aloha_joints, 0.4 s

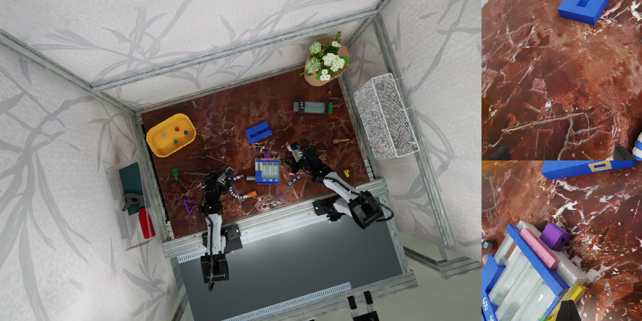R joints 19 84 30 6 -29 16, 288 -120 63, 39 64 -66, 37 -76 -53, 0. L joints -9 73 30 0 19 38, 317 198 100, 62 -43 -66, -72 -63 -27, 75. Camera 285 116 1378, 5 -1 -100, -27 -96 0
[-0.163, 1.273, 0.515, -0.008, 0.332, 0.664, 0.80, 0.335, 1.468, 0.526, 0.099, -0.498, 0.282, 0.00]

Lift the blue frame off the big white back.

[-0.267, 1.402, 0.722, -0.341, 0.456, 0.929, 0.80, 0.343, 1.466, 0.541, 0.088, -0.512, 0.284, 0.00]
